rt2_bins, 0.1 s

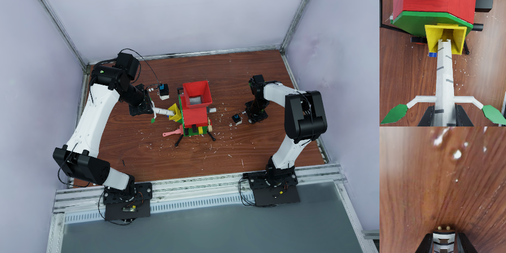R 285 -281 18, 1 1 -100, 96 28 1, 24. L 244 168 255, 13 -34 -93, -99 -13 -9, 20. Camera -199 45 936, 46 -2 -89, -9 -100 -2

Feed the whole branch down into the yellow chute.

0 128 128 128 128 128 128 205 126 134 131 126 124 130 234
